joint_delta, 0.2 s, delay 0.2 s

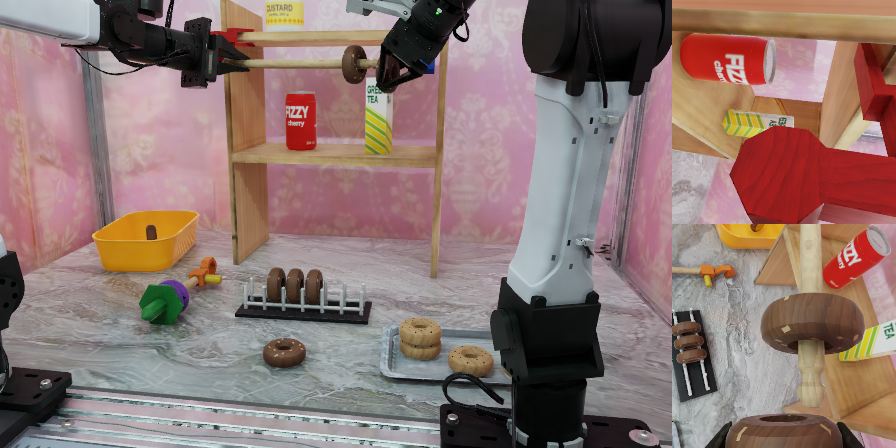R joints 20 82 101 -62 -20 -56, 328 -130 364, 53 54 -65, 85 -26 46, 55. L joints -14 82 75 -3 25 -89, 425 121 378, 75 -64 -16, 16 -7 99, 13. Camera -508 -185 358, 96 15 -25, 16 -99 0

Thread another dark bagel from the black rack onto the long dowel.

R498496511523507512488 L500500500500500500487
